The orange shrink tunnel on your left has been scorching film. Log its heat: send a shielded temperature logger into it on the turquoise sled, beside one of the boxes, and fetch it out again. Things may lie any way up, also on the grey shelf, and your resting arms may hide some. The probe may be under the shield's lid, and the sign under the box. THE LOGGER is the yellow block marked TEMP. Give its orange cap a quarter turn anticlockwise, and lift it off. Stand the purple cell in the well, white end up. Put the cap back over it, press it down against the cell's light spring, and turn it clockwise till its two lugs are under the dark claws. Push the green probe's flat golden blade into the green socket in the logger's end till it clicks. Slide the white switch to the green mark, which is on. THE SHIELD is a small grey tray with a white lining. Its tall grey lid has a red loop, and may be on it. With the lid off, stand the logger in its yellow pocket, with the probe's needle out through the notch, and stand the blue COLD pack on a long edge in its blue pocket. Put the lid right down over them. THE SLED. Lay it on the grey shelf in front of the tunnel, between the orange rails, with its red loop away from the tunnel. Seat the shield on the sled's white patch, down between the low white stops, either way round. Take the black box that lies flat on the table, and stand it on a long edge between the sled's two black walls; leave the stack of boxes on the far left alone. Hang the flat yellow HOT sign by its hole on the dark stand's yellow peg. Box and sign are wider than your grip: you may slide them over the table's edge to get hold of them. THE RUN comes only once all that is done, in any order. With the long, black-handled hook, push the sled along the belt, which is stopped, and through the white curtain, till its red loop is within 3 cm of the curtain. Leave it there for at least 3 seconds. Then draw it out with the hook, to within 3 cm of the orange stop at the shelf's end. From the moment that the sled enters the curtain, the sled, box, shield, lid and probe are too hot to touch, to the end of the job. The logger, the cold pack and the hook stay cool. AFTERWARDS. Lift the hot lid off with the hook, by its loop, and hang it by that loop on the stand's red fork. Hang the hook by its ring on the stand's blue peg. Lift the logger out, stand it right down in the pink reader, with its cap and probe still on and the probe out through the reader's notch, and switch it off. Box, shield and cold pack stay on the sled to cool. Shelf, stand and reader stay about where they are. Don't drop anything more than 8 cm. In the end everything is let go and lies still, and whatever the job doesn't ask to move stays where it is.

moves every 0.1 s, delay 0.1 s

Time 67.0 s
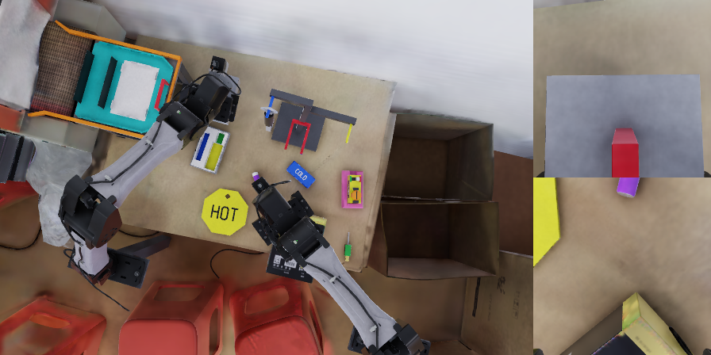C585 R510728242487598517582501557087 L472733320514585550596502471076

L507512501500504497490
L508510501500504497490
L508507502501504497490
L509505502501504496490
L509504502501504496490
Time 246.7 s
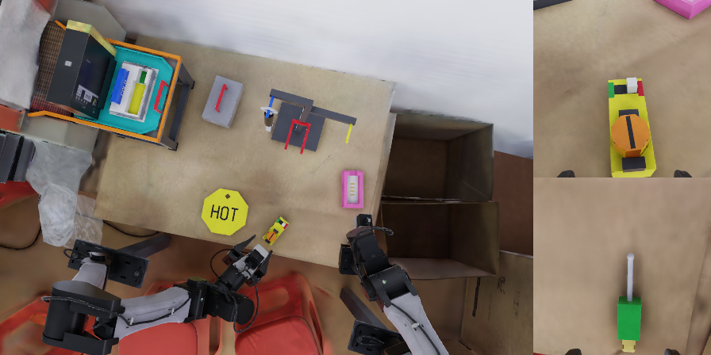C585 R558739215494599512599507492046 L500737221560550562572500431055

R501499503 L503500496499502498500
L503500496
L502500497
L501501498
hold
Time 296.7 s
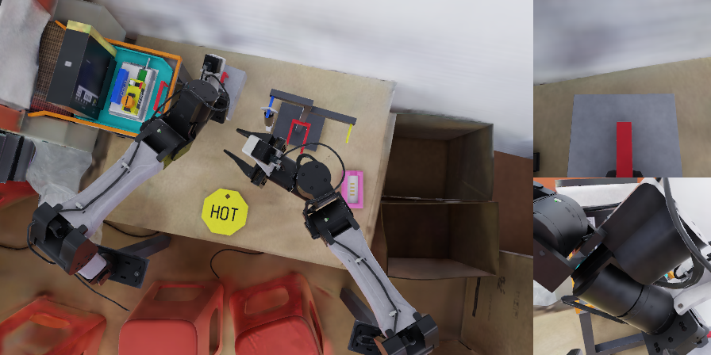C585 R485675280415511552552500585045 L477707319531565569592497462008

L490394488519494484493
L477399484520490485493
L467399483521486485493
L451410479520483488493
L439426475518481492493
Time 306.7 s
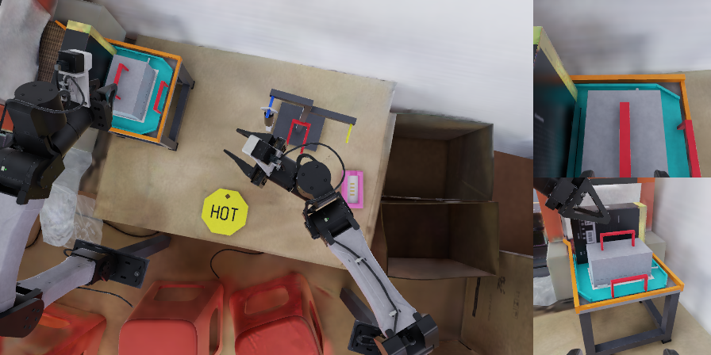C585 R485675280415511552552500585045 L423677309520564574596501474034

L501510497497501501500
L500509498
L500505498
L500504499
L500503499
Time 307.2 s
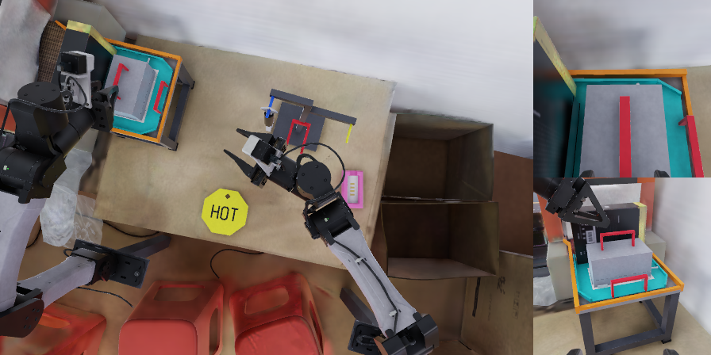C585 R485675280415511552552500585045 L422678309520565573596501474034

L500503499
L500502499
hold
hold
hold
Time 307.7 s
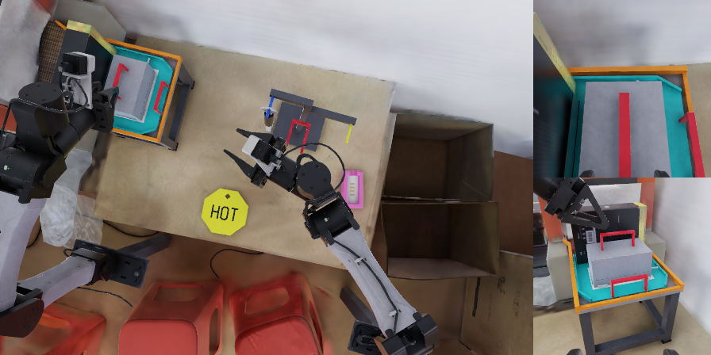C585 R485675280415511552552500585045 L422679309520566572596501473034

hold
L499489488500501500500
L497476476501503500500
L504483460502507500467
L510488448505512498467
L519507441505515498486
L524525443503517498500
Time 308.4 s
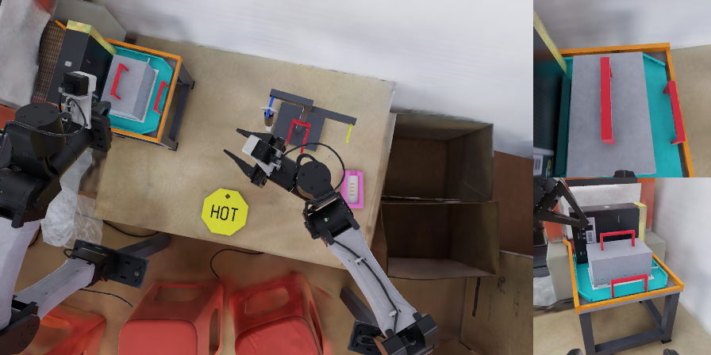C585 R485675280415511552552500585045 L423678296523567570594502467000

L530535454502517498500
L534536463504517496500
L537533472506516494500
L539531477508515493500
L543529483509515492500
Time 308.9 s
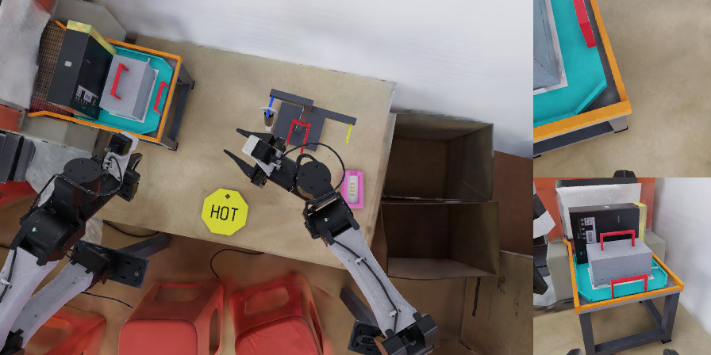C585 R485675280415511552552500585045 L433701274536573559584503446000

L546529487509515491500
L550531491509514490500
L553532494509515490500
L556536496507515491500
L557537498505514492500
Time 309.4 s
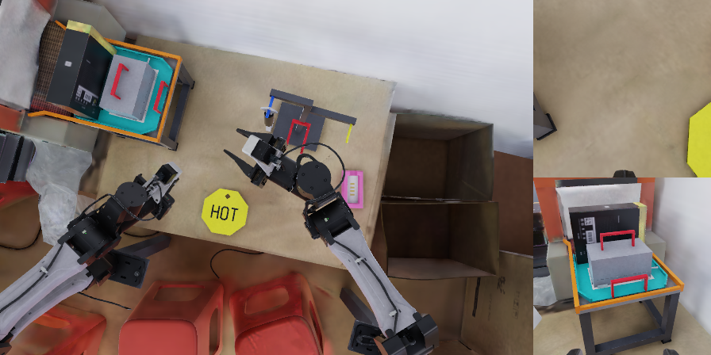C585 R485675280415511552552500585045 L448724262549573548568503427000

L554531501504512492500
L551527503504511492500
L538513506505507490500
L527504507505504490500
L516501506504502491500
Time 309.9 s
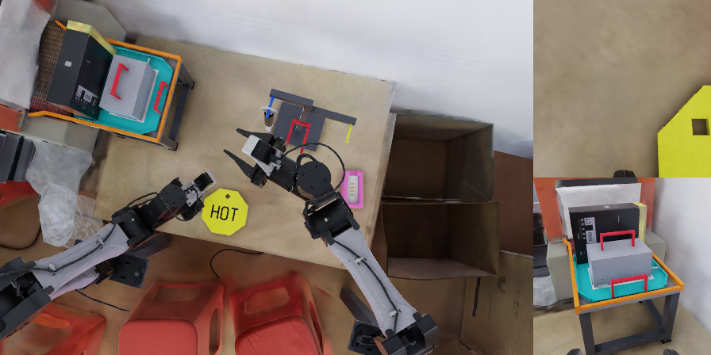C585 R485675280415511552552500585045 L462743259552576539557503418000

L511505504502501493500
L508505502501501495500
L508500502501501495500
L510494503502501494500
L510493503502501494500
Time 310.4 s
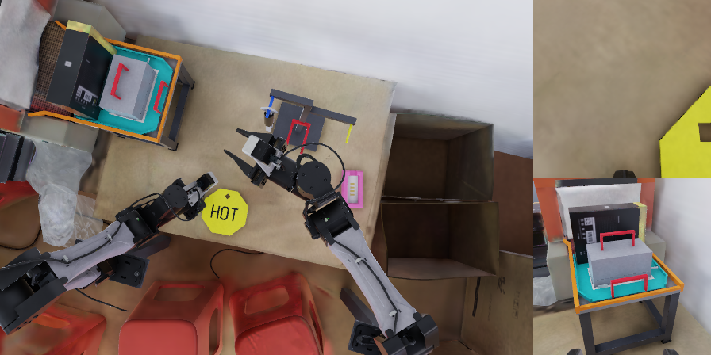C585 R485675280415511552552500585045 L462747260554574540557503418000

L508494502501501495500
L508495502500501496500
L506496501500501497500
L505497501
L504497502
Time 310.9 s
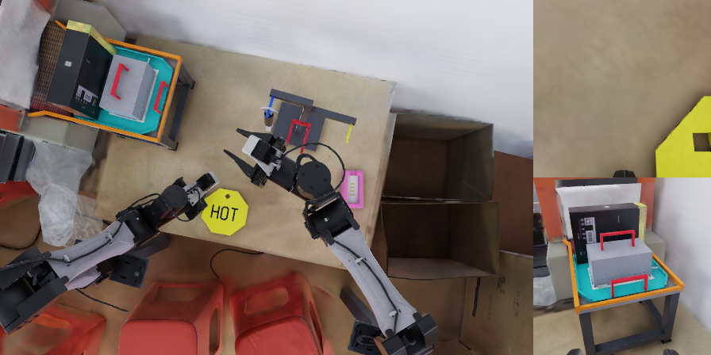C585 R485675280415511552552500585045 L464746260556572540556502417000

L503498502
L502498502
L501498502
L501497502
L501498502
L501498502
L501498501
L502498501
L502498501
L501498502
L500498501
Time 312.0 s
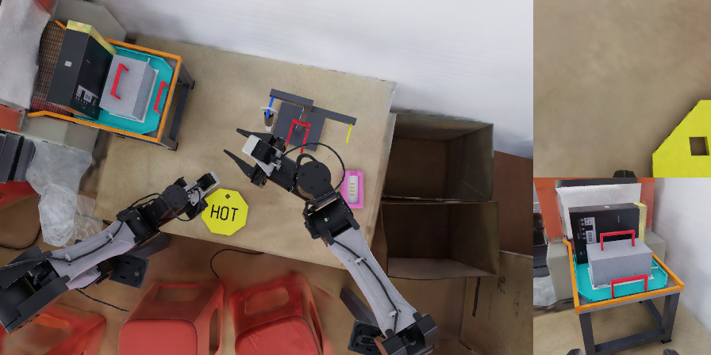C585 R485675280415511552552500585045 L465745260557572540556501417000

hold
hold
L501506501501500499500
L502513503502499498500
L500517502501499499500
L496518500500498500500
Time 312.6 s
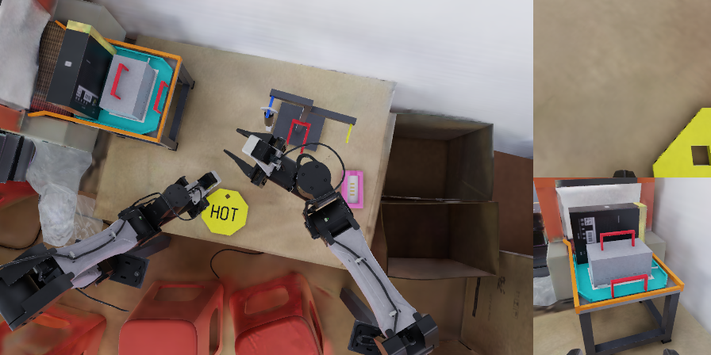C585 R485675280415511552552500585045 L466747261558571540556501417000

L494511498
L494509496500497501500
L494508493499496501500
L495509490499496502500
L496510488499497503500
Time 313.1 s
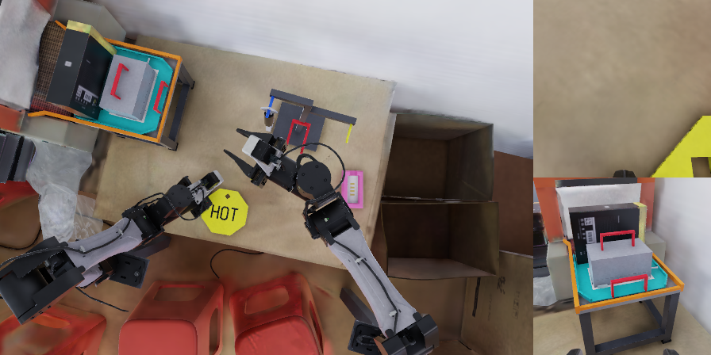C585 R485675280415511552552500585045 L468748261560570540556500417000

L495510487500496503500
L495510486500496503500
L494510485500496503500
L494510485500496503500
L494509486500495503500
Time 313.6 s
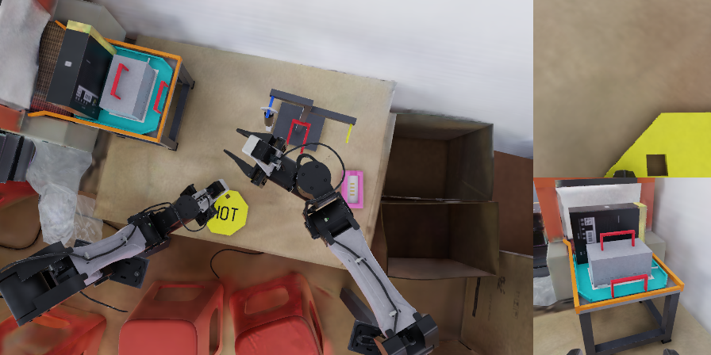C585 R485675280415511552552500585045 L471748255560570539555499416000

L494509486500495503500
L493509486500495504500
L492509487501495504500
L492510487501495504500
L491510488501495505500
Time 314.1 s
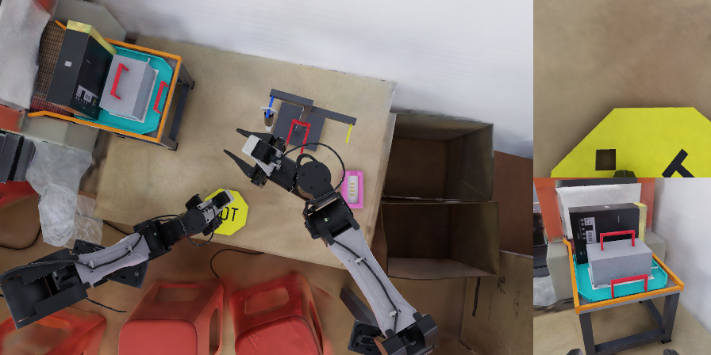C585 R485675280415511552552500585045 L475748248561569538555498416000

L490511489501495505500
L491511489501497505500
L492511489501498505500
L490511493501498505500
L488511498501497506500
